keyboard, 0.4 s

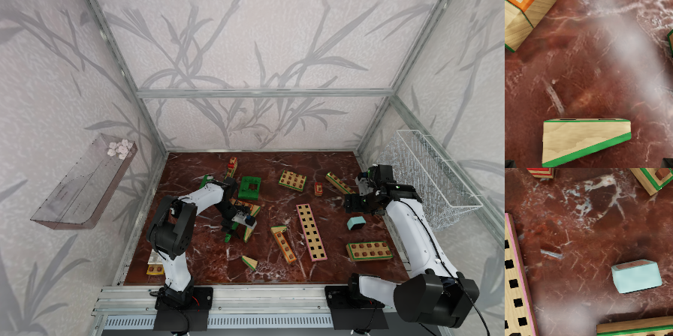R 390 698 386, 3 94 35, 100 0 -8, 84. L -44 827 359, 49 82 -29, -50 0 -86, 84. Camera 886, -1 77 64, 100 1 0

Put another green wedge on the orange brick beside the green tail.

R> x1 L> d5 f24 s8 k1 j1
